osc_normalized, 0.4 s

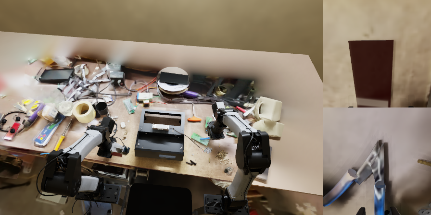R 340 -248 29, -2 7 -100, -96 -27 0, 24. L 197 298 22, -1 1 -100, -100 8 1, 49. Camera -97 11 971, 54 3 -84, 9 -100 2

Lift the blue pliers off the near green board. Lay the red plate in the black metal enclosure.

[-0.012, -0.002, -0.033, -0.007, 0.017, -0.001, 0.49, -0.010, 0.000, -0.027, -0.008, 0.022, 0.008, -0.01]
